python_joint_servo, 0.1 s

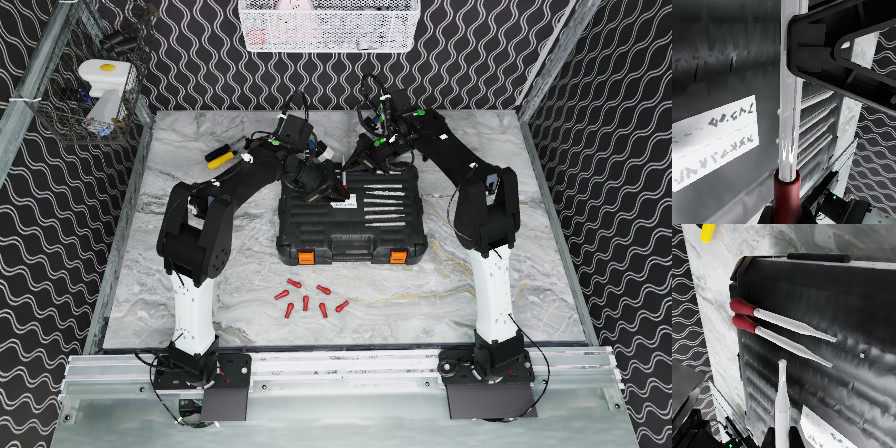R joints 20 132 116 -53 -45 30, 448 -13 136, 0 76 -65, -1 -65 -76, 5. L joints -25 117 91 -39 45 -36, 373 1 135, -3 -76 -65, 3 -66 75, 10. Camera -148 40 944, 48 -2 -88, -2 -100 2
right.servo_j([0.351, 2.302, 2.031, -0.918, -0.783, 0.516])
right.gripper.move(0.005)
left.servo_j([-0.431, 2.039, 1.580, -0.682, 0.777, -0.630])
left.gripper.move(0.010)

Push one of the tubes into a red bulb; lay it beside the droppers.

right.servo_j([0.356, 2.274, 1.993, -0.927, -0.793, 0.526])
right.gripper.move(0.000)
left.servo_j([-0.423, 2.056, 1.610, -0.669, 0.770, -0.616])
left.gripper.move(0.000)
